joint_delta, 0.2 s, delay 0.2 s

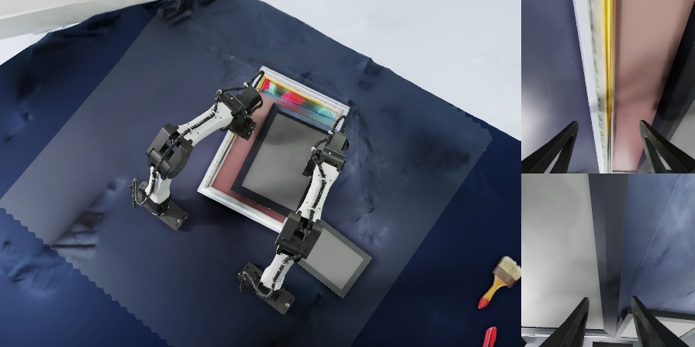R joints 12 125 103 -69 0 1, 407 -143 71, -2 0 -100, 19 -98 -1, 55. L joints -8 116 84 -58 0 -18, 375 181 51, 1 0 -100, 18 -98 0, 82. Camera 116 -121 1474, 13 10 -99, 60 -80 0

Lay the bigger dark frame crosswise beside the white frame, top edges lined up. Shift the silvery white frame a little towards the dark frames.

R500506461552500498500 L500524484531499500501
